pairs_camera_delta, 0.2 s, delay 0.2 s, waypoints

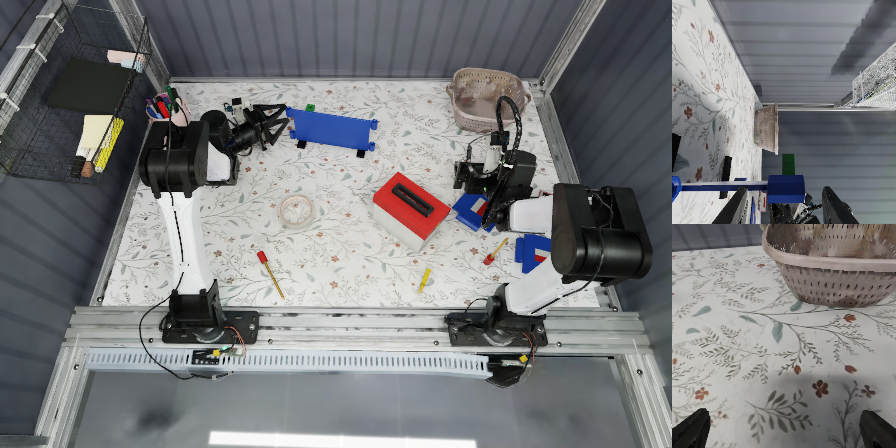R 344 -143 951, -7 -54 84, 100 1 9, 91. L -135 -277 983, 80 -54 27, -2 -46 -89, 44. Camera 840, -1 -47 -88

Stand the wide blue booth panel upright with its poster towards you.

L: position x=+7 y=-1 z=+7 rotation rx=-0.6 ry=-0.9 rz=-0.5 grip=-1
